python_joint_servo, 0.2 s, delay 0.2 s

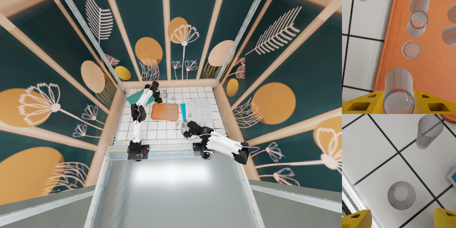R joints 55 41 29 -42 0 0, 128 -135 100, 36 47 -81, 80 -60 1, 51. L joints -19 136 134 -74 18 61, 468 90 124, 12 -36 -92, -99 -15 -7, 25. Camera -167 -11 946, 49 0 -87, -3 -100 -2
right.servo_j([0.968, 0.714, 0.501, -0.725, 0.000, -0.005])
right.gripper.move(0.051)
left.servo_j([-0.328, 2.372, 2.335, -1.287, 0.310, 1.062])
left.gripper.move(0.025)

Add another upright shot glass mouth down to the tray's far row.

right.servo_j([0.967, 0.705, 0.497, -0.717, 0.001, -0.006])
right.gripper.move(0.052)
left.servo_j([-0.330, 2.372, 2.328, -1.307, 0.310, 1.059])
left.gripper.move(0.011)
